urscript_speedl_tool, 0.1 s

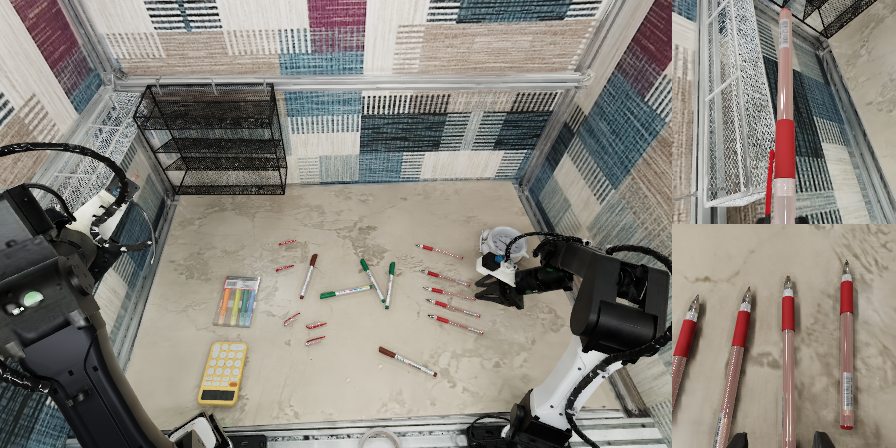R 348 819 449, -71 68 19, 26 1 97, 31. L -383 438 347, -36 52 77, 67 72 -18, 12. Camera 880, -1 78 63, 100 1 0

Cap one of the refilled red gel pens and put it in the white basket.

speedl(in_tool([0.000, 0.000, 0.000, 0.00, 0.00, 0.00]), a=5) # right
rq_move(169) # right
speedl(in_tool([-0.079, -0.093, 0.028, 0.12, -0.23, -0.06]), a=5) # left
rq_move(255) # left
